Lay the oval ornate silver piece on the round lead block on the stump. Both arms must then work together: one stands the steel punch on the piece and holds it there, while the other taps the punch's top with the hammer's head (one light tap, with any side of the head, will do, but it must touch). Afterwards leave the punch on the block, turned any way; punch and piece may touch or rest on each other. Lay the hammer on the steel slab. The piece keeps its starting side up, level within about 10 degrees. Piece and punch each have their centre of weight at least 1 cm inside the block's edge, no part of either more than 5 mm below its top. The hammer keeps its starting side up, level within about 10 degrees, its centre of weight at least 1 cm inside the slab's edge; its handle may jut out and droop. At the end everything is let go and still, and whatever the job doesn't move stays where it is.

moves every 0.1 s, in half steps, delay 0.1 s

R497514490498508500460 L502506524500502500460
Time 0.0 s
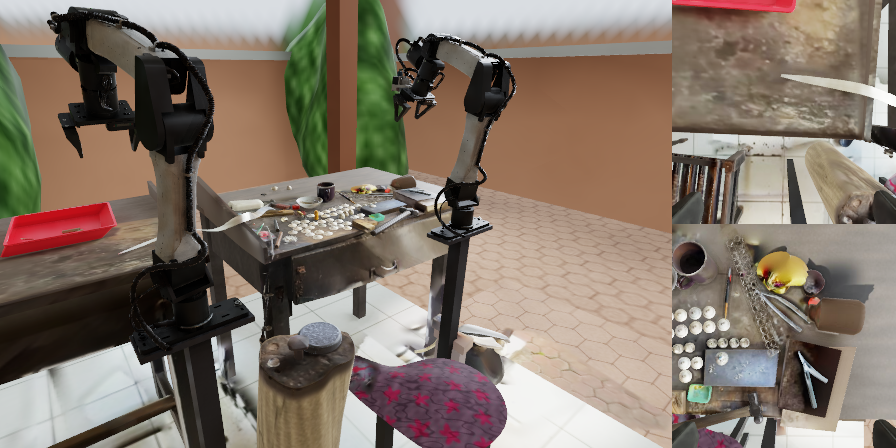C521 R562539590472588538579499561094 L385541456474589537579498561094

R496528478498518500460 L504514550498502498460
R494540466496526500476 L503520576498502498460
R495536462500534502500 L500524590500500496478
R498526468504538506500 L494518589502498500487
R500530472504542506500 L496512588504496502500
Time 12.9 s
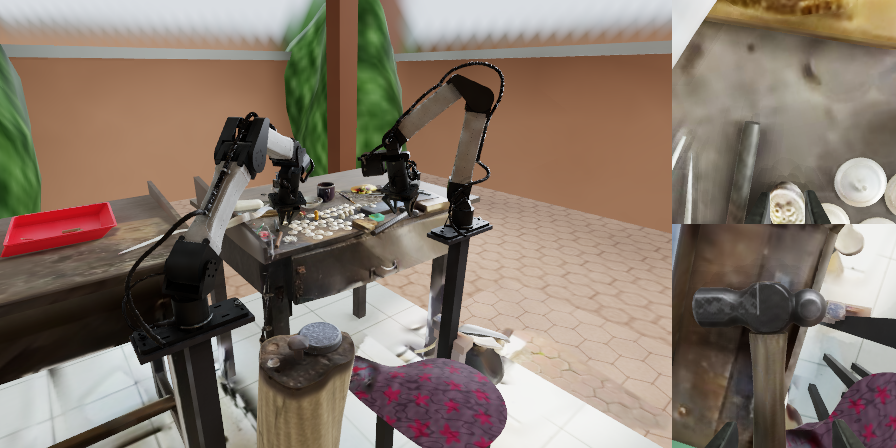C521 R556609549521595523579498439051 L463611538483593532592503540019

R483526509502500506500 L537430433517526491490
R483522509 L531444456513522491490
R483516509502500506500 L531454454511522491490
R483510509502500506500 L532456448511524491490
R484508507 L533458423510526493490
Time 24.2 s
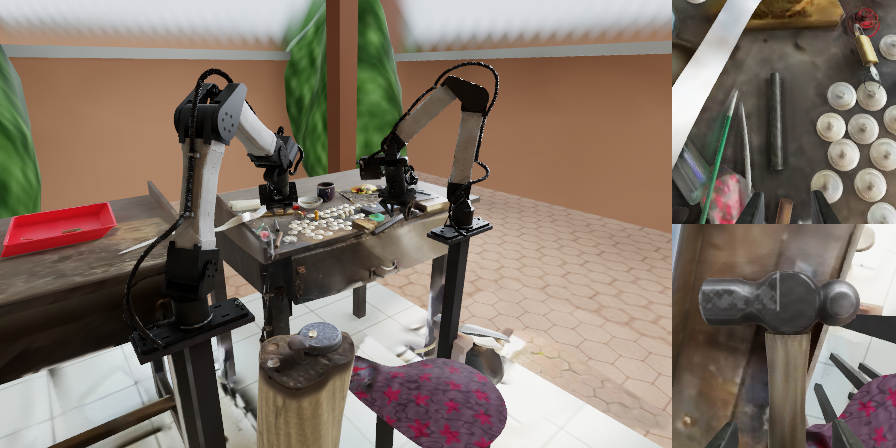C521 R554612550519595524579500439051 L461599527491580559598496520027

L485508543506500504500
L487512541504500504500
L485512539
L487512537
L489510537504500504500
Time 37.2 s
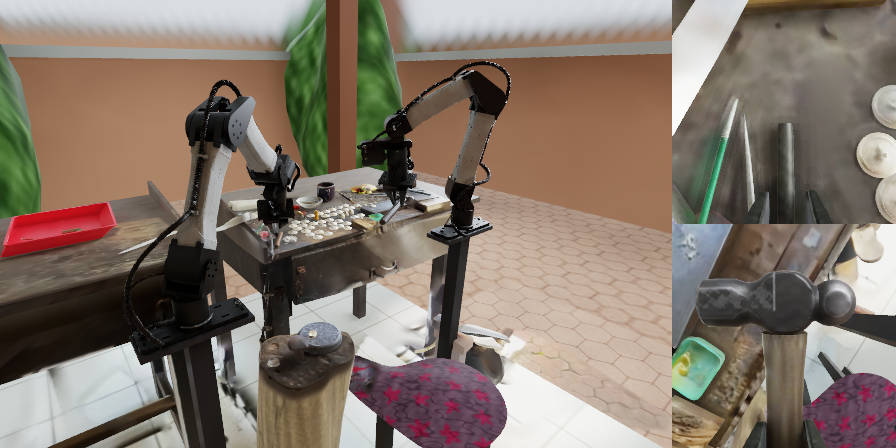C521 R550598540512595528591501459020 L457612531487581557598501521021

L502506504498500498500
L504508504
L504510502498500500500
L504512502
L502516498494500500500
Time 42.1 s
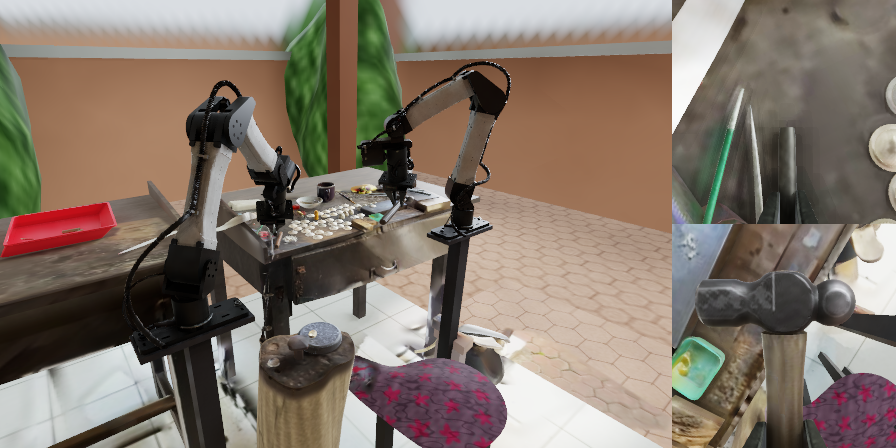C521 R550598540512595528591501459020 L456613529485583554598503521009

R499498486500490500490 L509452511508500497491
R496494472500480500490 L513426507508500497491
R495492458500470500490 L525414484500504496491
R497490456500468500490 L535414461492510497491
R499488460500470500490 L534436449486510497491
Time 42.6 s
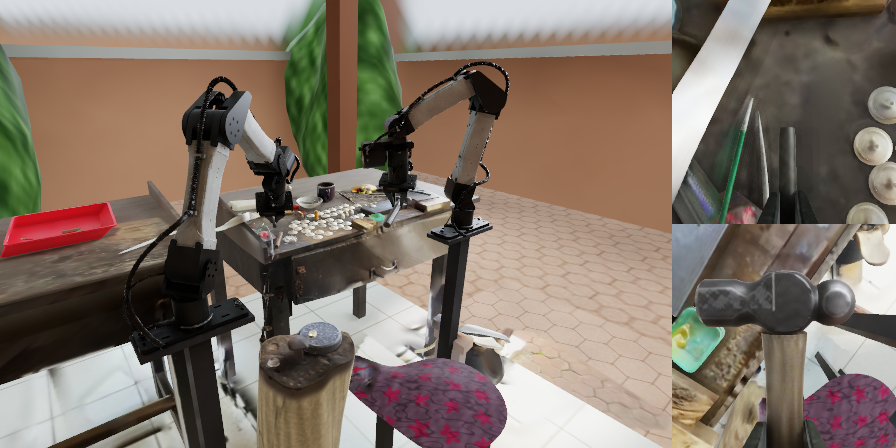C521 R549597533507595529596501471020 L456602528486583554598503522009

R501488462500470498490 L547466428476516498491
R501486462502468498490 L554492414470520496491
R503486460502466496490 L555502404466520494491
R503486458502466496490 L555500400465520492491
R505486460502466496490 L553498398463520493491
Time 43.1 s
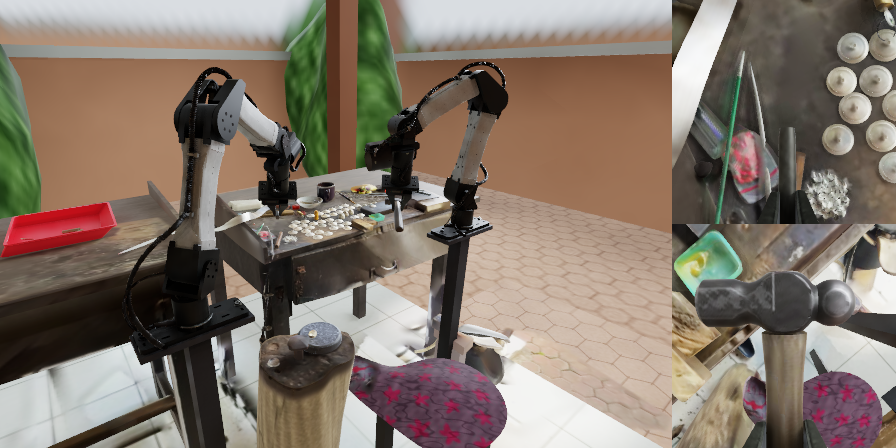C521 R547596523499596529600503493020 L462597515489590542599506513009

R505486462504466494490 L551500398463520493491
R505488460504466494490 L551502396464520495491
R503490458504466494490 L551500396463520493491
R501494456506466494490 L551496396463520493491
R498498450507464491490 L551498394459520493491
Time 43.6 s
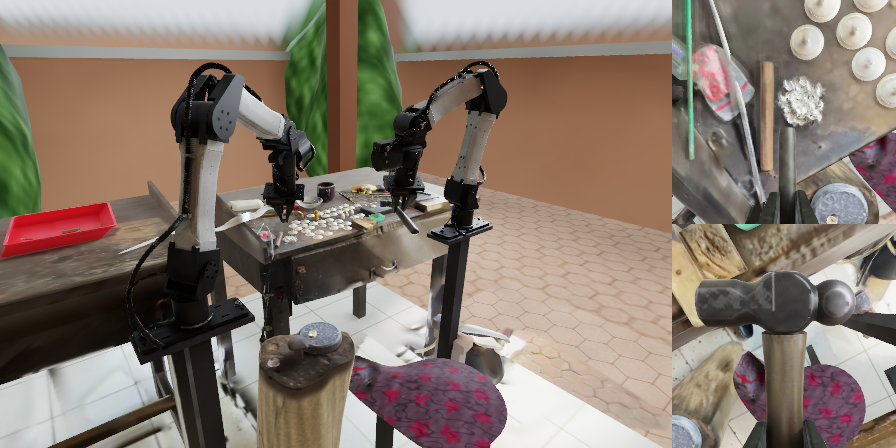C521 R546594513491596527599505516020 L469596498494597525600505501009

R496500444507462491490 L550502392458518495491
R497500454508466493490 L545502403460516495491
R492502448508464495490 L541510405458512495491
R488506439508462495490 L537518407454510497491
R484506441508466495490 L532522417456508497491
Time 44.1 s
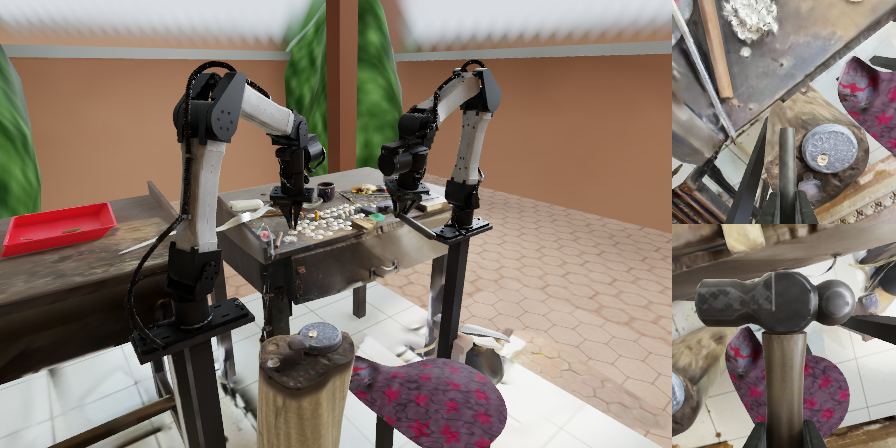C521 R545593500487596526592502540020 L476595484497600506600504491009

R479508435506466498490 L532534419452508499491
R477508431504466500490 L528546418448506502491
R475510428502466502490 L526550418446506504491
R472514420502466504490 L524548420446504506491
R470514418502466504490 L525544424448502506491
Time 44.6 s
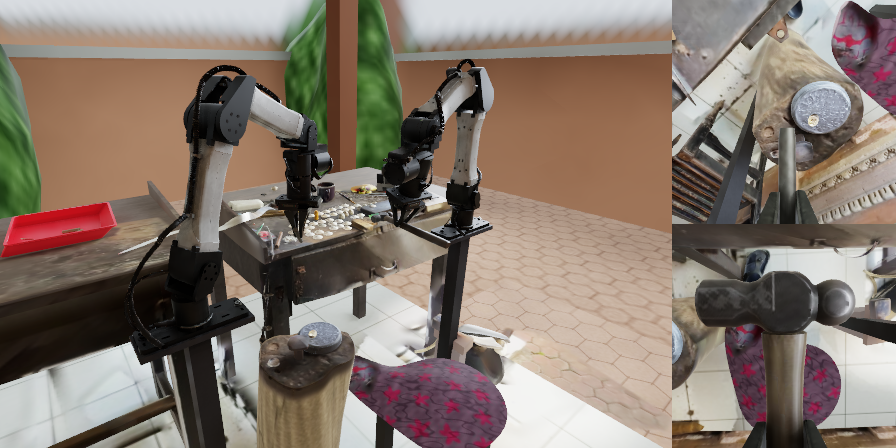C521 R543594485483596523581500559020 L480599475497599486599501487009

R470516412502466504490 L523546424448502506491
R473512438502474504490 L517538433456500505491
R471514438502476504490 L515536433454500505491
R467514434504476504490 L515536433452500505491
R464516418504472504490 L517540429448500506491
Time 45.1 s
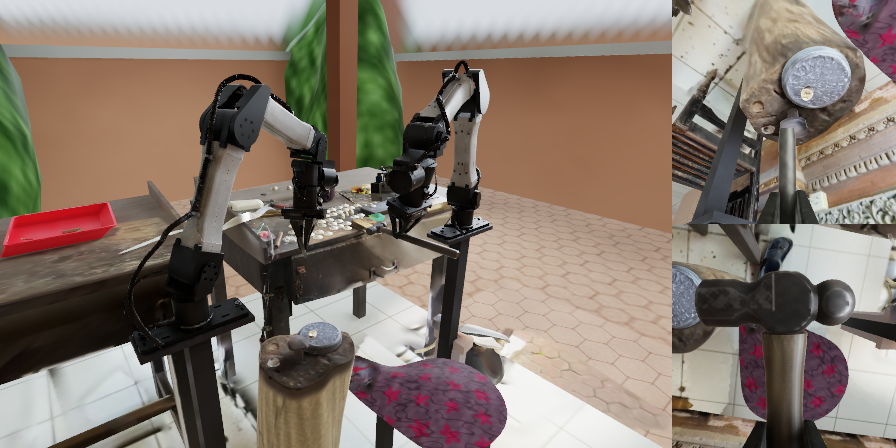C521 R540596471479596519569500572020 L483604469496595470599501487009

R471516438504476504490 L511536433452500507491
R466518444504478504490 L511534429452500507491
R454518443504478504490 L511534429450502508491
R443520428504474504490 L513538425446502508491
R456520445504478502490 L509532429450502508491
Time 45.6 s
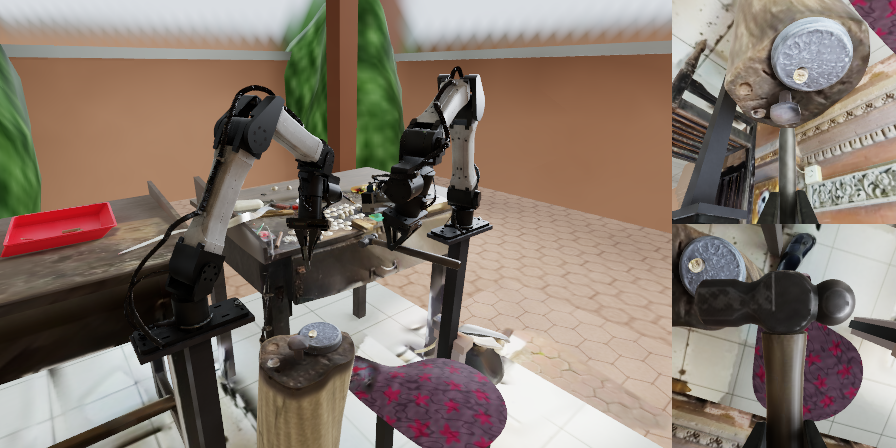C521 R533598456476596516559501581020 L485610464494589454599501488009

R452520451506480502490 L509536427448502506491
R444518452506480502490 L509538427446502506491
R430520443506480502490 L511548425442502506491
R448522468508484501490 L505538427448502508491
R448526478510486499490 L503540432452502507491
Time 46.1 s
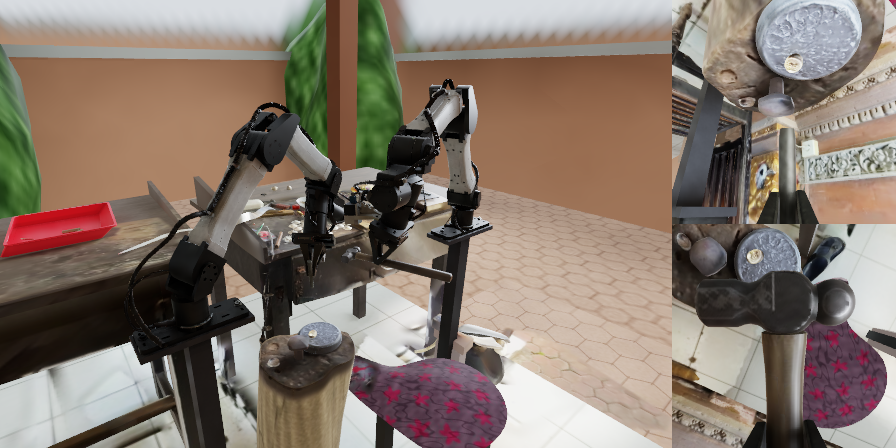C521 R524599442473596510548504588020 L487619460492579439599501488009

R440526480510486499490 L502542438454502505491
R419524466508486499490 L502554440452502505491
R434526479508490499490 L498546438454502507491
R447536486510490497490 L496536440460500507491
R459542493512490495490 L496524446464500505491
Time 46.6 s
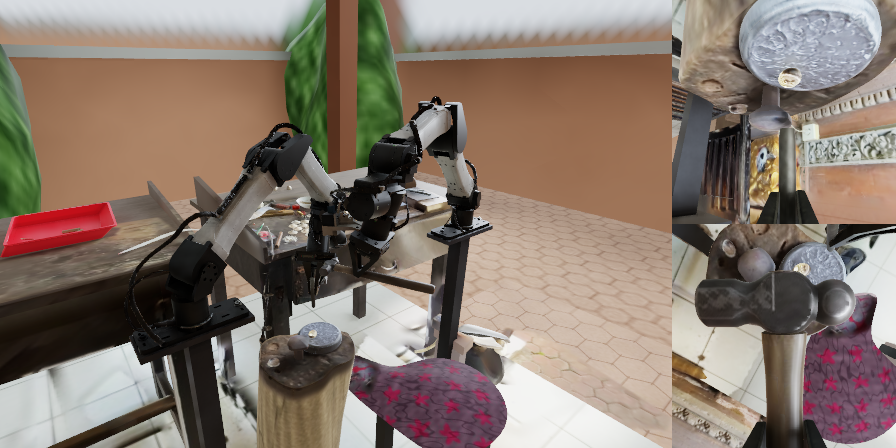C521 R513601434471595508542505591020 L488629457491572431599501488009

R457544489510490497490 L499520452468500504491
R459546493510492497490 L497522452468500504491
R466540502510494497490 L494518450468500506491
R474538508508496497490 L494510450468500504491
R483538513508498497490 L495504452470500504491
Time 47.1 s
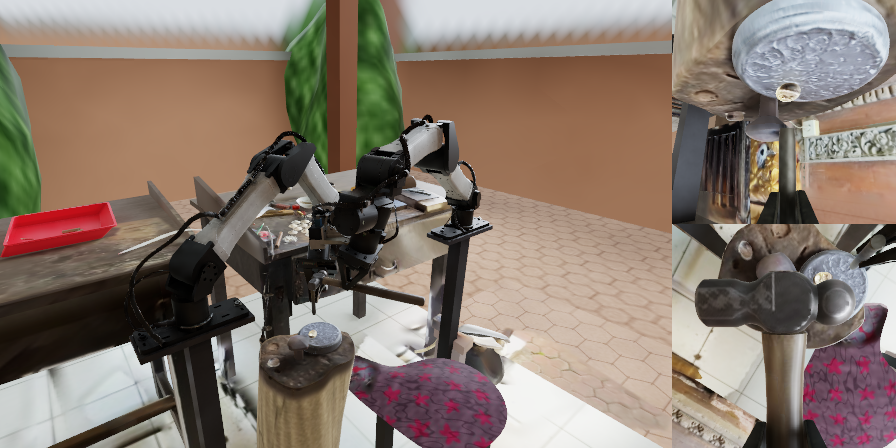C521 R508606429471595509537503593020 L488632457491570429599501487009

R485538515506500498490 L494500450472500504491
R485542513506500498490 L492500450472500506491
R485548513506500498490 L492500450472500506491
R485554511 L492500450472500506491
R485554511 L492500450472500506491
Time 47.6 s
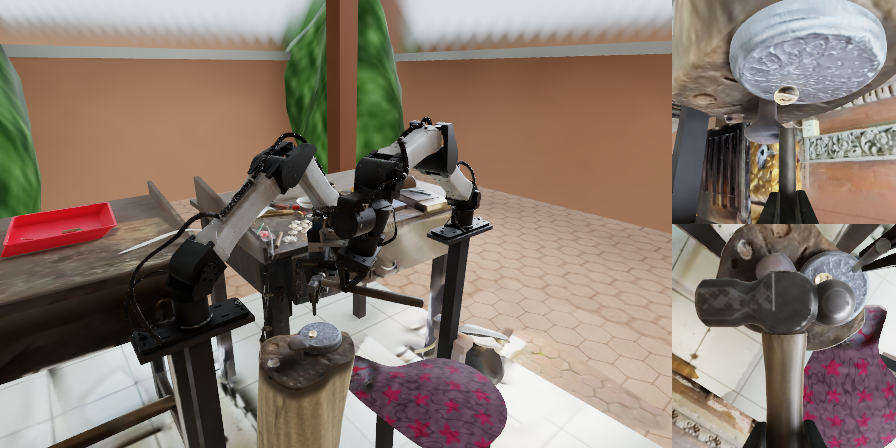C521 R508607430472595509536502593020 L488633457491570429599500487009

R485550511 L492500450472500506491
R485546511 L491498455474500506491
R485542511 L491492463478500506491
R485542511 L492488476484498505491
R485540511 L493486482488498505491
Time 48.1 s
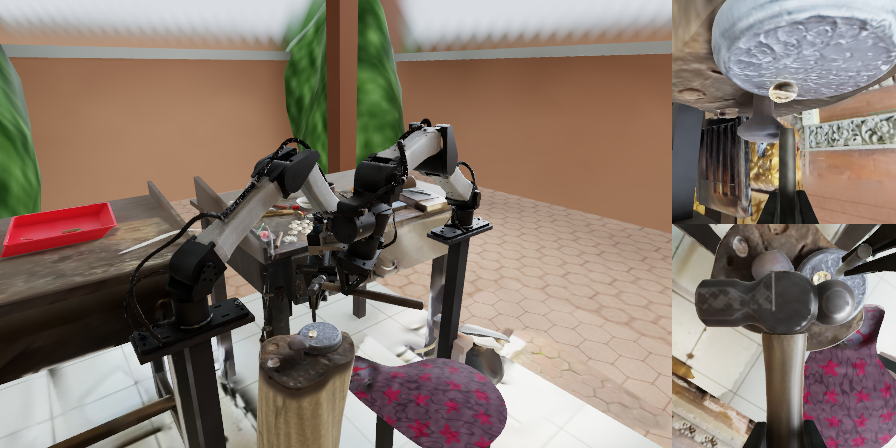C521 R508609430472595510536501593020 L488634453491564423599499487009

R485540511 L493488484490500505491
R485538511 L493490484492500505491
R485538511 L493490486492500505491
R485538511 L493490486492500505491
R485538511 L493490486492500505491
R485538511 L493490486492500505491
R485538511 L493490486492500505491
R485538511 L493492486492500505491
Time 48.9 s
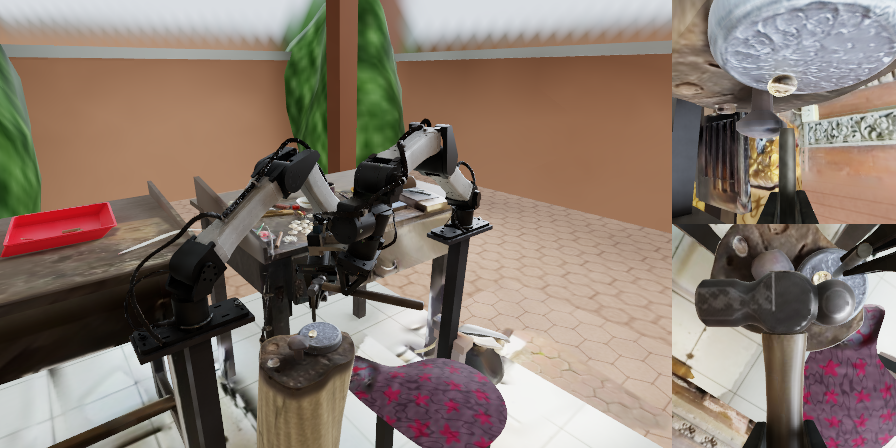C521 R508609430472595510535501593020 L488633452491562422599499487009

R487536509 L493494490494500504491
R490524507 L495498492
R496510500 L496500494
L498500494
R498496498 L498502494
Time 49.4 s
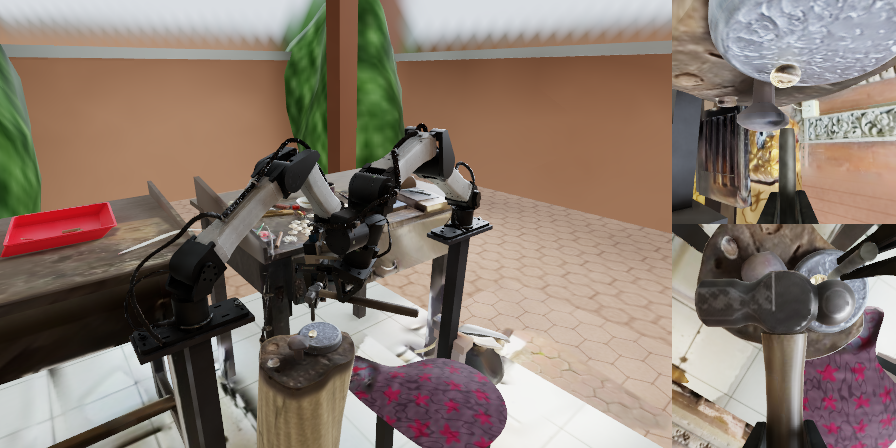C521 R506614432473596512536499593020 L488632452490561421599500488009

L498502494
L498502494
L498502494
L498500496
L498500496
L496500496
L498500496
L498500496
L498504500
L500506502
L502508504
L504508506
L507506512
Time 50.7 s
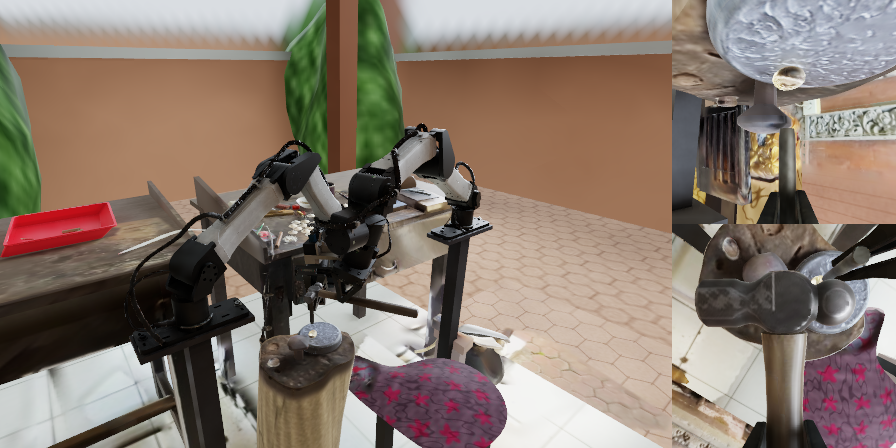C521 R506614432473596512536499593020 L487634451489559420599501487009

L509506513
L509506513504500498491
L509506513
L509506513
L511508513
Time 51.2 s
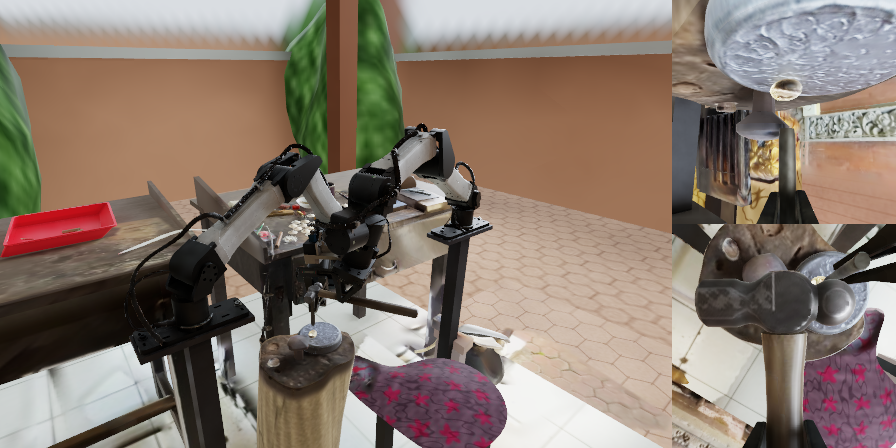C521 R506614432473595512536499593020 L488635452489560420599501487009

L509508511
L509508511504500498491
L507508508
L504508506502500500491
L502510504
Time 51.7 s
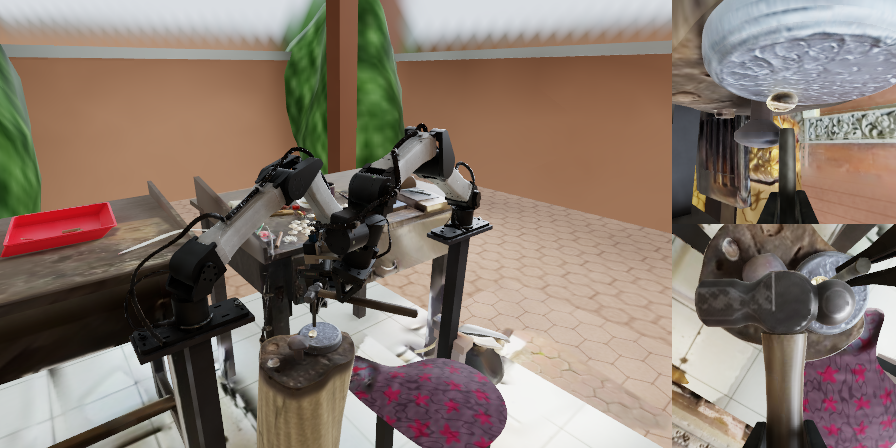C521 R506614432473595512536499593020 L489637452489560420599501487009

L500512504500500500491
L500512504500500500491
L500514502500500500491
L500512502500500500491
L500512504500500500491
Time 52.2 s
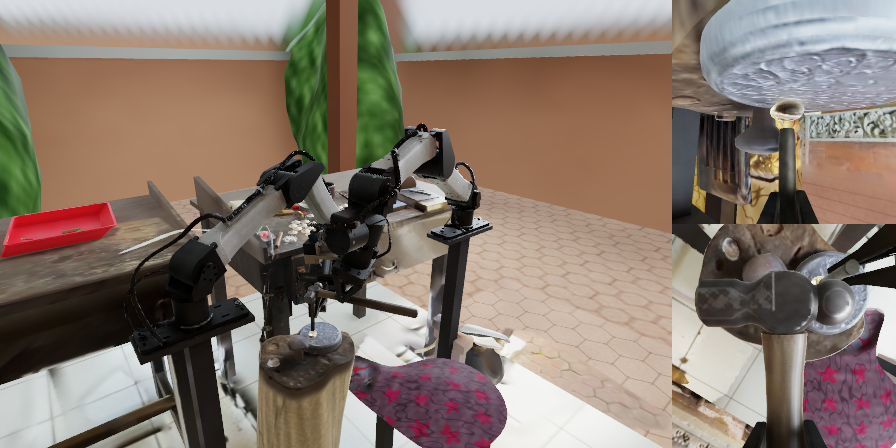C521 R506614432473595512536499593020 L488639451488557419599503487009

L505514508
L509516513
L509514515
L511518517508500495491
L500500500500500500491
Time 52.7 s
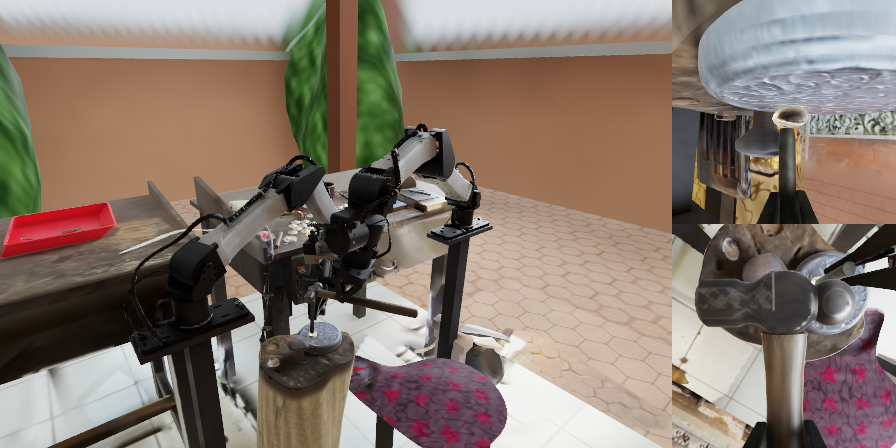C521 R506614432473595512536499593020 L488639450487555417599504487009

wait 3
R498504502
R496508504502502500490
R494510506
R493510509502504500490
R489516511
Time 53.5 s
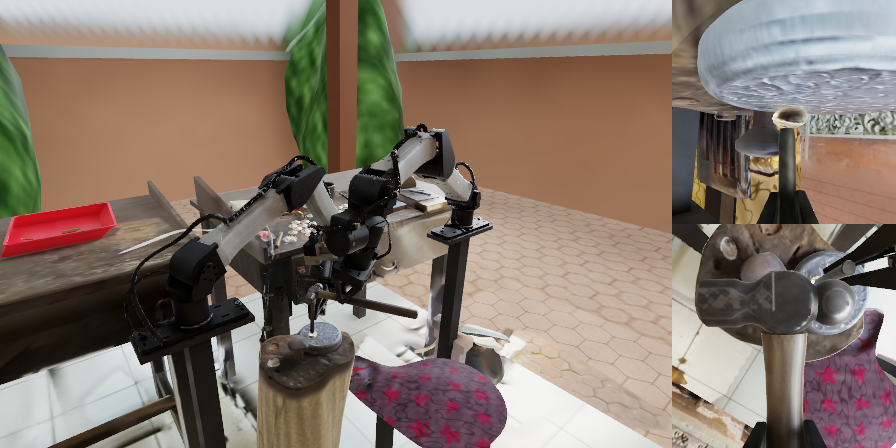C521 R506615432473595512536498593020 L488639450487555417599504487009

R489520513502504498490
R487524517504504496490
R489526517504504496490
R489530517506504496490
R491536515506504496490
R493540515506504496490
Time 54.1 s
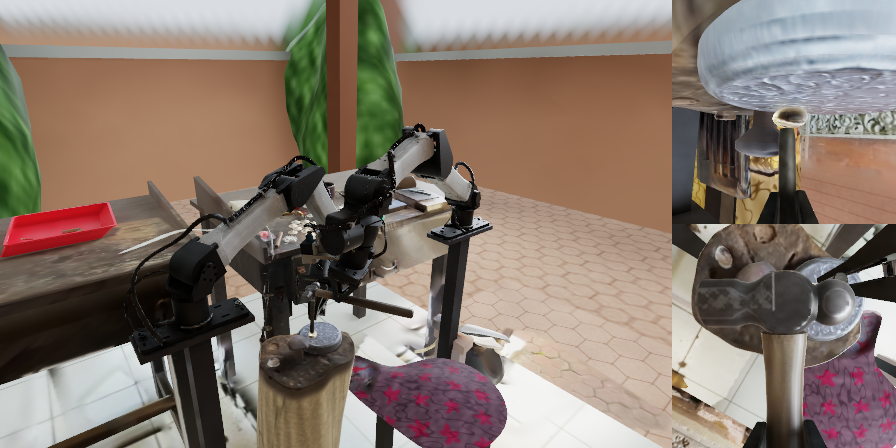C521 R504615434473595513538498592020 L488639450487555417599504487009

R491544515506504494490
R491548517508504493490
R491552519508504493490
R491548517508504493490
R491542515506504496490
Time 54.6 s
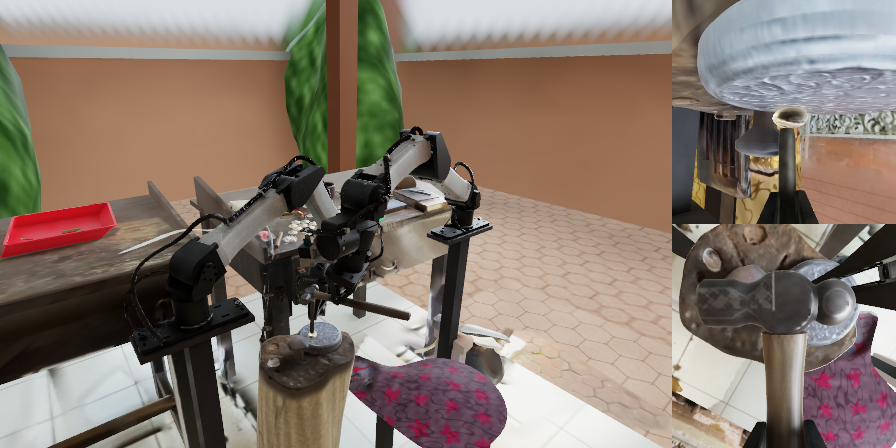C521 R503618436475596515540496592020 L487639450487555417599504487009

R491540515506504496490
R491540515506504496490
R493544515506504494490
R497548514508504493490
R499546510506502494490
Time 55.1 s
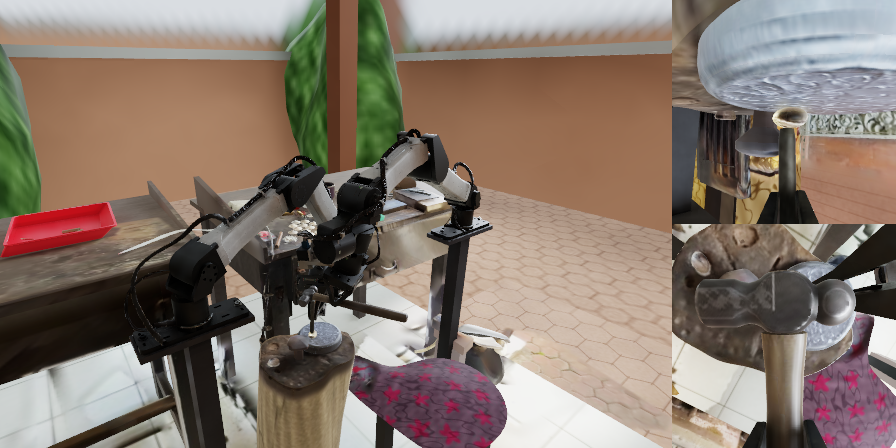C521 R502621438476596517541494591020 L487639450487555417599504487009

R499542508506502496490
R499540508506502496490
R501540508506502496490
R501544510506502494490
R503548510508502493490
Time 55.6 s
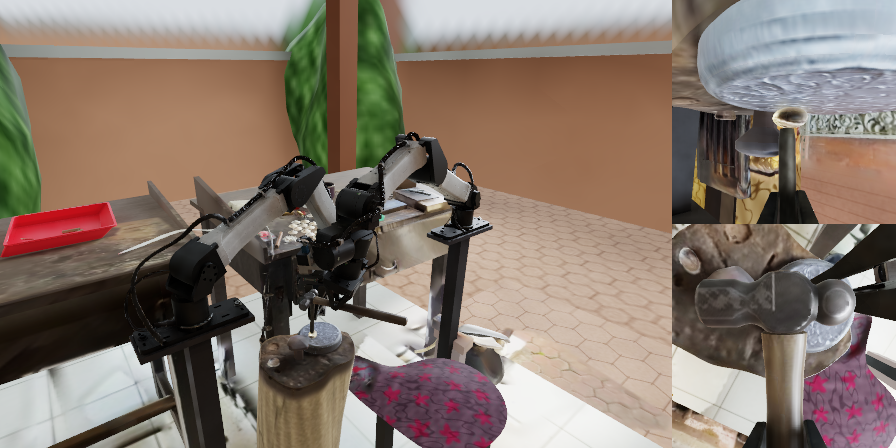C521 R502623438477596518541492591020 L487639450487555417599504487009

R503546510508502493490
R503546512508502493490
R501542510506502494490
R500500500500500500490
hold
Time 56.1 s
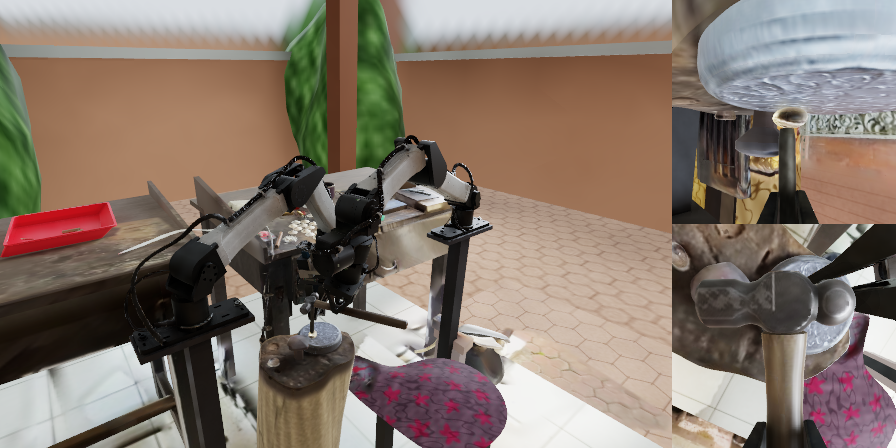C521 R503625439478596520541490591020 L487639450487555417599504487009

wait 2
R502502504
R502502504
R506472504
R510442503500502500490
R512428505
R535394512500510500490 L500476502508500499491
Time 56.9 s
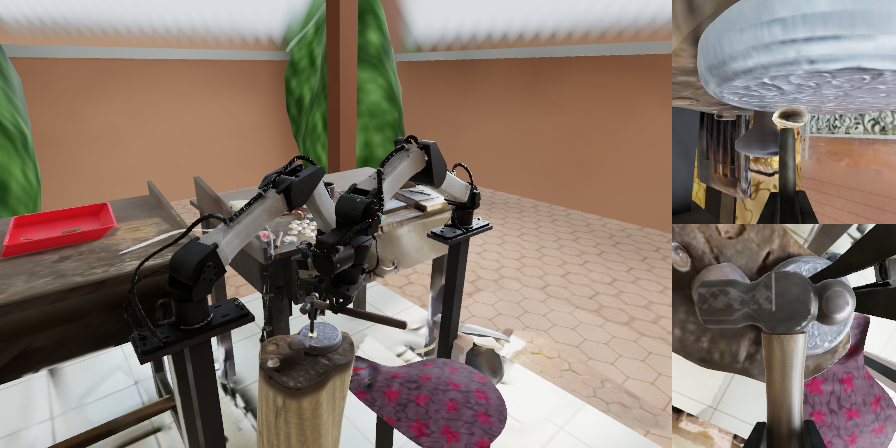C521 R503625439479596520541490591020 L487639450487555417599504487009

R557364514496518504490 L500452502514500499491
R574364523494522504490 L506450506524498498491
R589386534496524504490 L518452521536496499491
R587416540500524502490 L520464529542492501491
R561456534502520500490 L514480525532494504491
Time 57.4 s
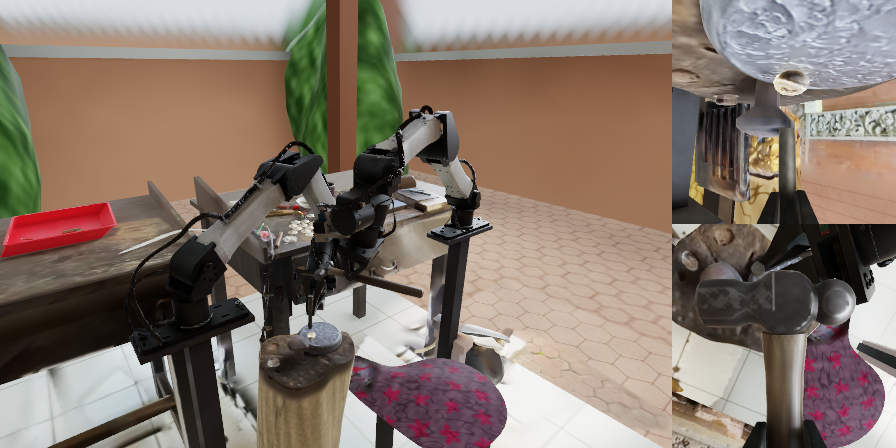C521 R514603443477596518548495587020 L487633448488561422599505488009

R555476542502520500490 L512492523532492506491
R560482556502520500490 L512498525536490505491
R569474565500522502490 L514496525543488507491
R544466533494518506490 L516490529536490503491
R540466527491518509490 L521492535538490503491
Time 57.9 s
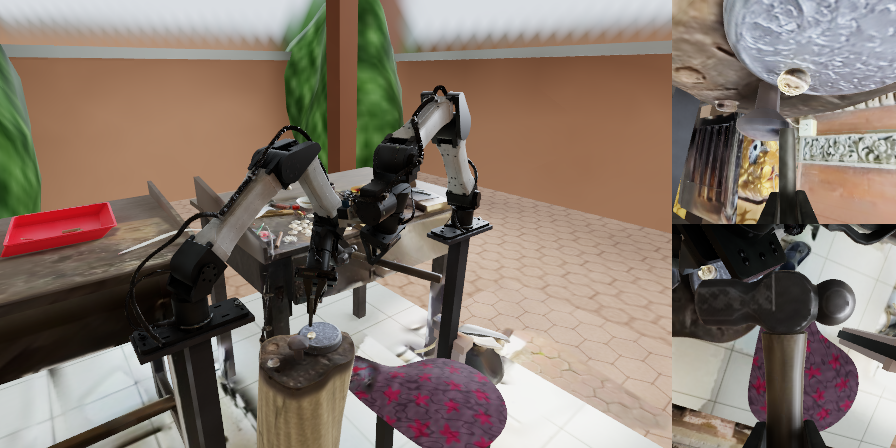C521 R526601454481595524556491582020 L488634448488571431599510493009

R543476535491518509490 L518496533540488503491
R562484558494520504490 L516496529545486507491
R545482539496516504490 L518492531538490503491
R539480537492518507490 L523492538540488501491
R539484543494518506490 L523496540542488501491
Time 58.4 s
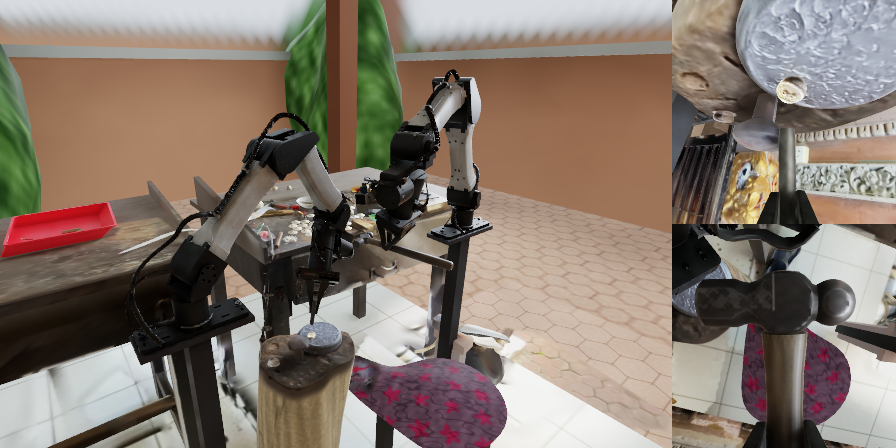C521 R533597462479595522563496577020 L489634449488581442599514500009

R553488568496520502490 L519494535544486503491
R538486547498516502490 L521492535538488501491
R530486548496518504490 L523492538540488501491
R526490558496520502490 L523492542544486501491
R536494584500522500490 L523492538546486503491
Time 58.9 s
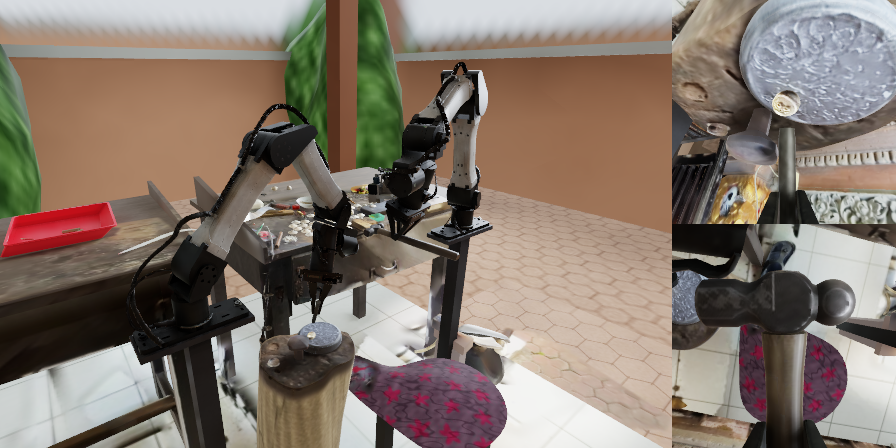C521 R541596473479595522569499573020 L490636449487588454598518506009

R525490564500518500490 L523488538540488499491
R519490563498518502490 L527490544542486499491
R517496571500518500490 L525490544544484499491
R523498591502520498490 L525490542548484501491
R515496567502516498490 L525488540542488497491
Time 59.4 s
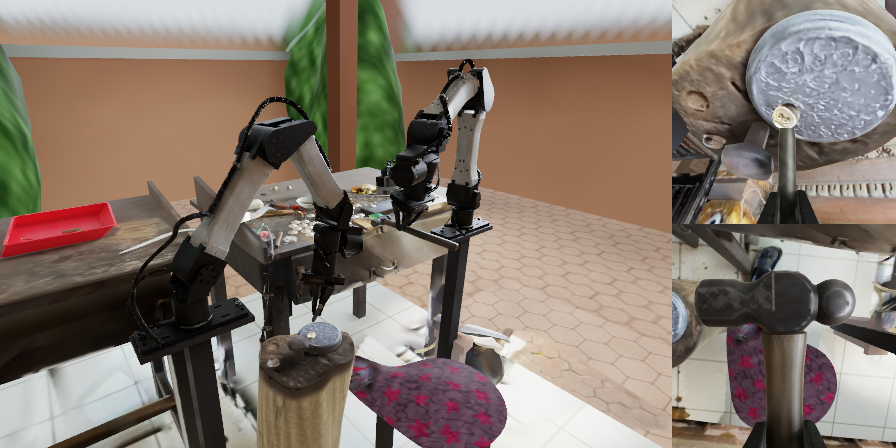C521 R545595488480595523576500565020 L490637449484593468597521514009

R513494563502514498490 L529486546544486497491
R513498573504512496490 L530486548546484497491
R517502593506514496490 L529486546550484496491
R513498569504510496490 L527484544544486495491
R513498565504506496490 L529484546546486495491
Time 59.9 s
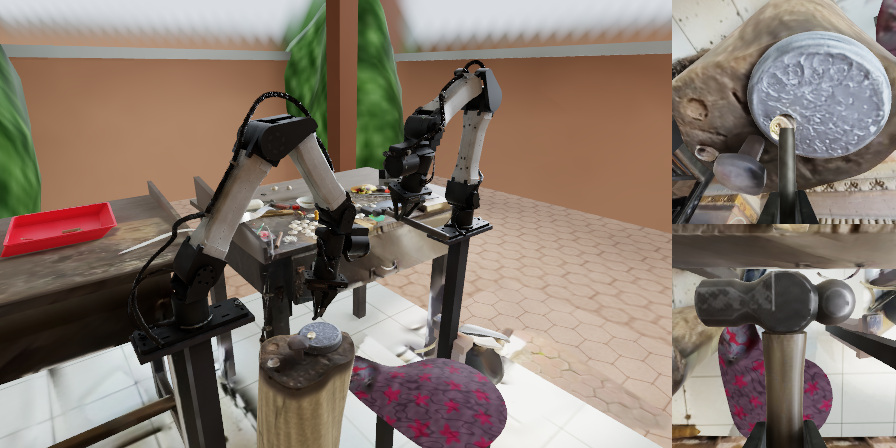C521 R546594502481595524583503555020 L491637450481597483595522521009

R513500573506508494490 L532484550548484495491
R517502591506510494490 L532482548552484496491
R515500565504506494490 L531480546544486493491
R515498563504504494490 L532478548546486493491
R515500571504504494490 L532478550548484493491
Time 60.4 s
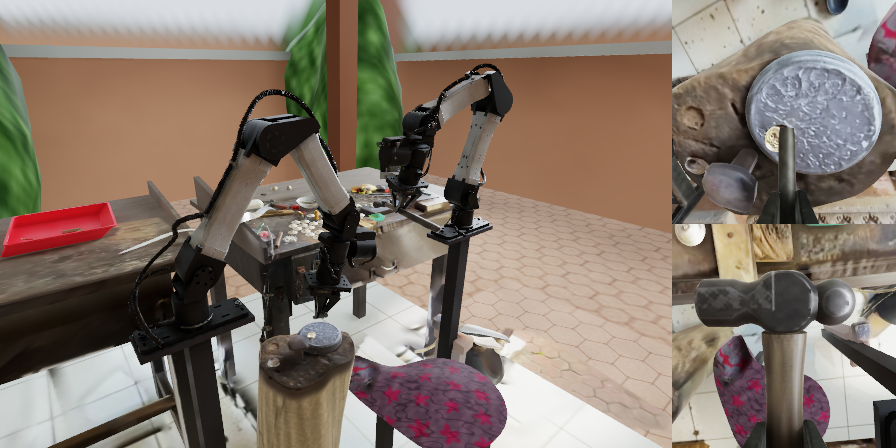C521 R547593515482595525587503550020 L492639451478597497593522528009

R516502589504510494490 L534478548552484494491
R515500563504504494490 L533478546546486493491
R510500557502500494490 L532478548547486491491
R508502562502500494490 L530478548550484492491
R512502581500508494490 L529478546552484494491
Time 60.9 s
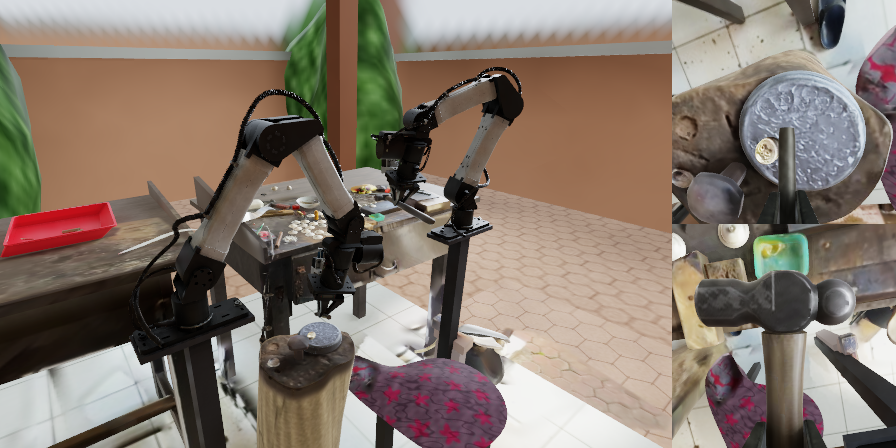C521 R549593531486595529591501541020 L493639453474596513591520535009

R508502554 L531478544543486491491
R504502550498498498490 L529480544545486491491
R500502556496498498490 L527482544548484493491
R499502576496506500490 L527484542552484496491
R496502550 L525488538544486495491
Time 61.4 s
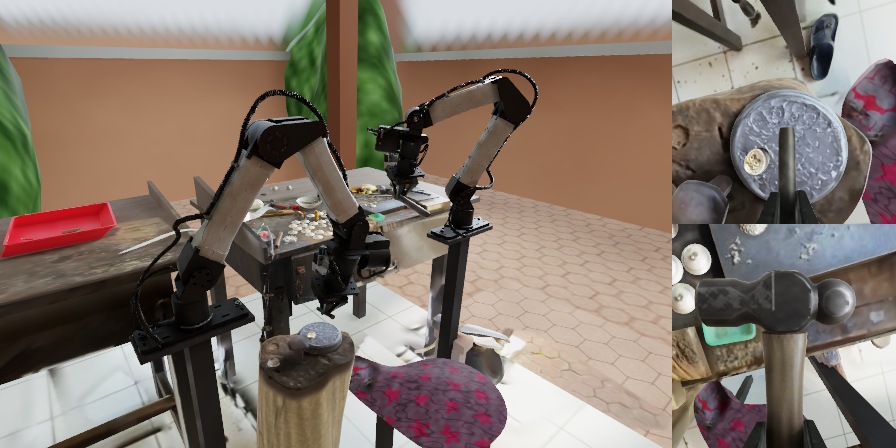C521 R553592547493595532595497531020 L495637455472592529590514542009

R489506545494496502490 L523496538544486495491
R485510543492496505490 L523500540544486495491
R488514553492500505490 L527502540544486495491
R485514547492500505490 L531500538542488493491
R480514528492494505490 L533494540535490489491
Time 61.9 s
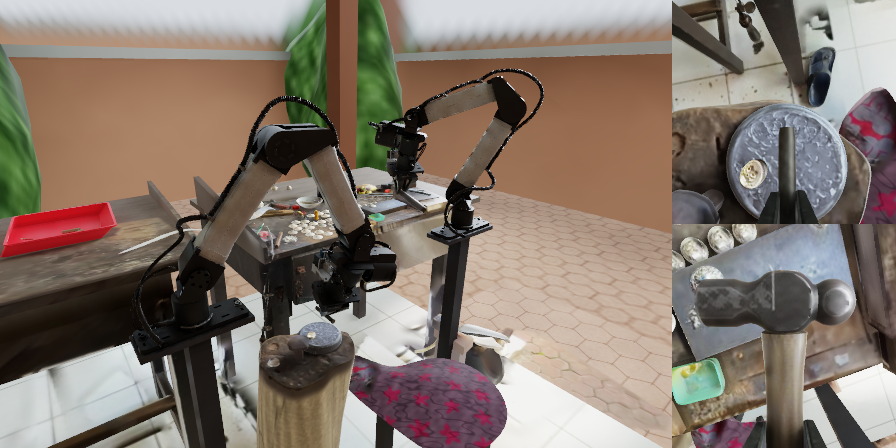C521 R555593558495595532596496526020 L494640455466585540587512548009

R475518520492494507490 L533498538531492490491
R475520516494494506490 L531504536527492490491
R477524516494496506490 L531510534525494490491
R479524512494496506490 L530510532523496488491
R479522512492496507490 L530506532523496488491
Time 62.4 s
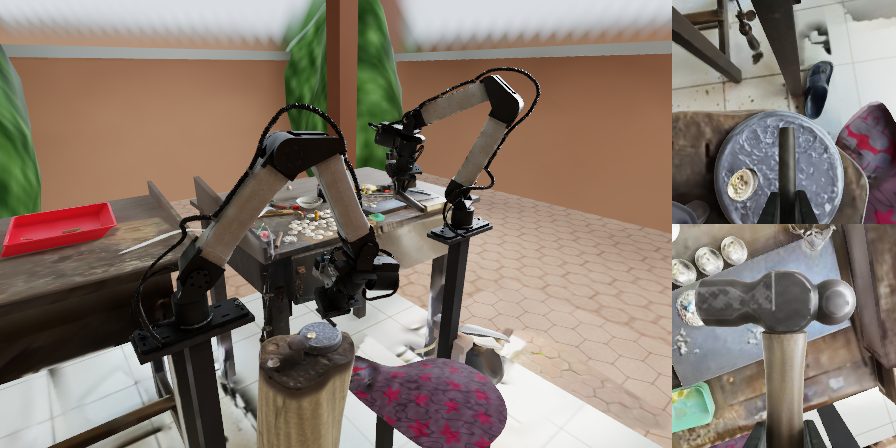C521 R555595562495595532596496527020 L495642456465583543586510551009

R479520512492498507490 L532506532523496488491
R479520512492498507490 L530506530523496488491
R479520510494498506490 L532506530521498488491
R478516506495498508490 L532500530521498488491
R478514502495498508490 L530496530521498488491
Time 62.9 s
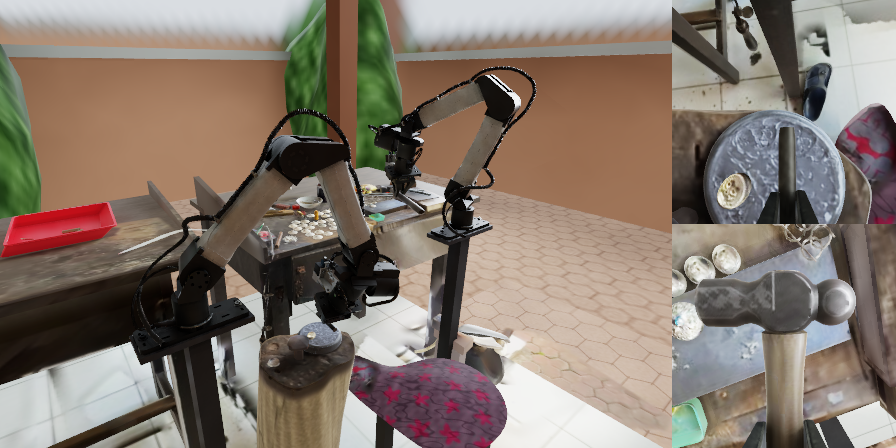C521 R555598565496595532596495527020 L495645457465582545585509551009

R480510499493498509490 L530492530519498491491
R480510499492498507490 L530490528519498491491
R482508499492498507490 L528490528519498491491
R480508497494498506490 L526492526519498491491
R480508497494498506490 L524492526519498491491
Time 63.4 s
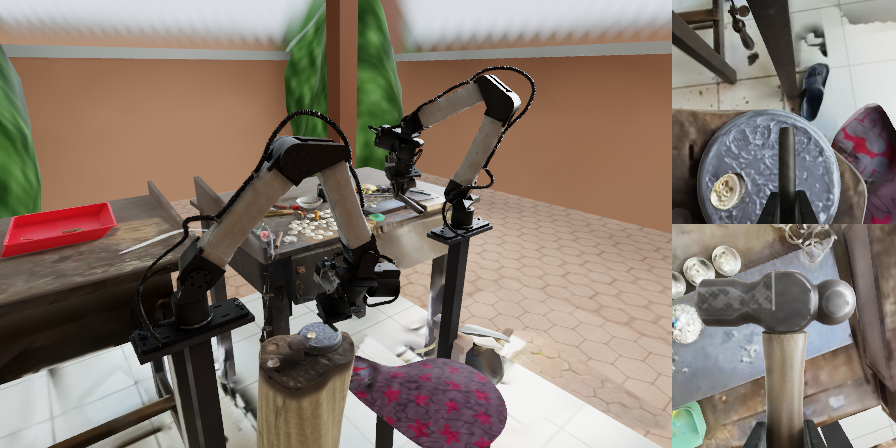C521 R555598565495595532596495528020 L496645457465582545585508551009

R480508497494498506490 L524492526519498491491
R480508497494498506490 L524492526520498493491
R480508497494498506490 L524492526518498493491
R480508497494498506490 L522492526518498493491
R484506499494500506490 L524492526517498491491
R486504499496500506490 L524490526518498493491
R492500499 L524490526518498493491
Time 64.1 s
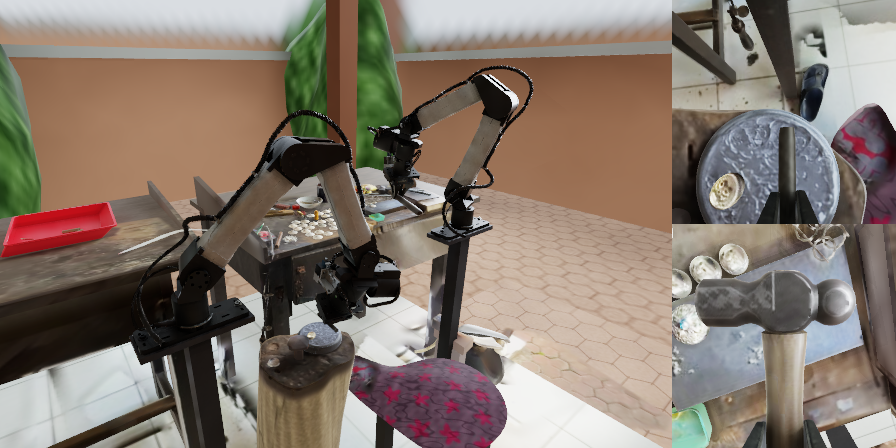C521 R553599565493595530596498528020 L496646457465582545585508551009

R494500500 L524490526517498491491
L524490526517498491491
L522492526518498493491
L524490526518498493491
L524492526518498493491
L522490526518498493491
L522492526518498493491
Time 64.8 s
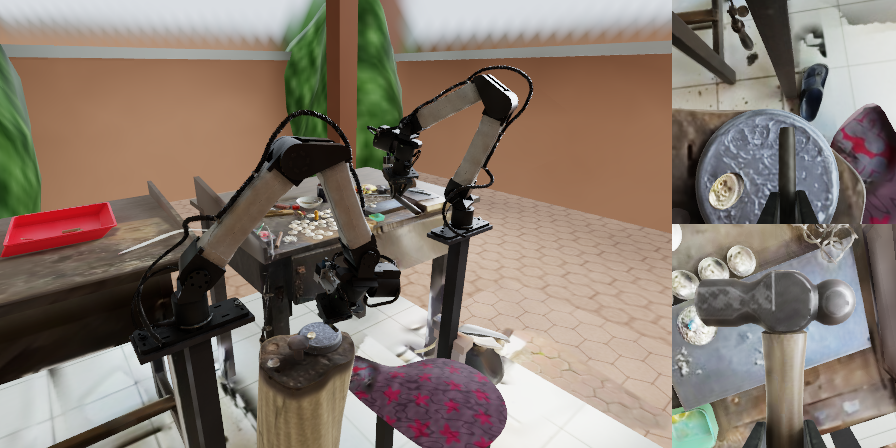C521 R552599565492595530596499529020 L496645457465582545585508551009

L522492526518498493491
L522490526518498493491
L522492526518498493491
L522492526518498493491
R502512502 L522500524514496493491
R502524502 L522510522510494493491
R502536504 L522518522508494495491
R502540504 L519522519504492496491
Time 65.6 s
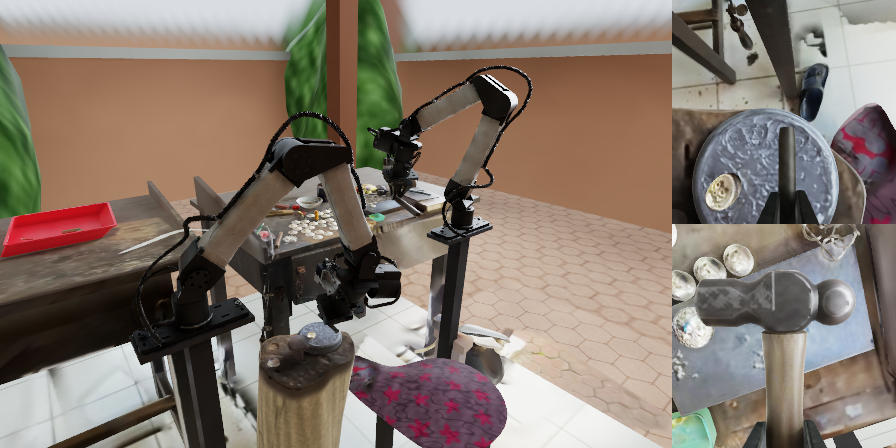C521 R553602565493595529596499528020 L496647457465582545585508551009

R498536506 L509526515502492498491
R497532508 L499526510502492502491
R494520506 L495522508504494504491
R492508505 L493520511504494504491
R496504502 L499512512506494500491
